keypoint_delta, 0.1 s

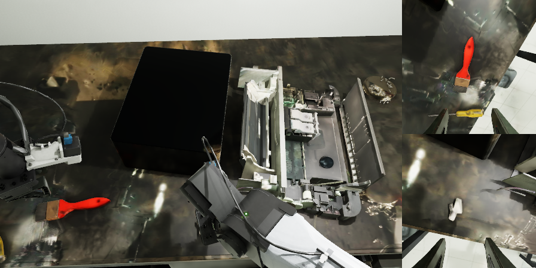R 38 582 167, -9 94 32, 97 0 25, 50. L -322 511 219, 9 100 3, 41 -1 -91, 52. Camera 699, 0 83 55, 100 0 0

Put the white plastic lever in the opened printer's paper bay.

R473542494495501497504502501 L500500500502500496498500504
